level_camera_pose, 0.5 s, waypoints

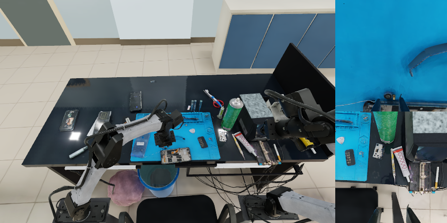R 359 531 343, -3 86 52, 100 -1 6, 28. L -30 796 421, 2 100 2, 98 -3 20, 17. Camera 821, -2 77 64, 100 2 0
R590633336497586552600499506028 L493699355502600502598497520017

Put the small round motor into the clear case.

L493702355501600500598499520017
